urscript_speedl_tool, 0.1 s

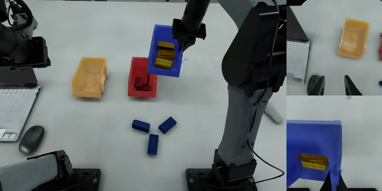R 134 374 466, -8 99 6, 98 9 -15, 7. L -289 326 347, -7 87 49, 99 1 14, 36. Camera 567, 0 81 58, 100 0 0

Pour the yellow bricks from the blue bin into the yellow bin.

speedl(in_tool([0.010, -0.152, 0.028, 0.01, 0.33, -0.08]), a=5) # right
rq_move(255) # right
speedl(in_tool([0.000, 0.000, 0.000, 0.00, 0.00, 0.00]), a=5) # left
rq_move(155) # left
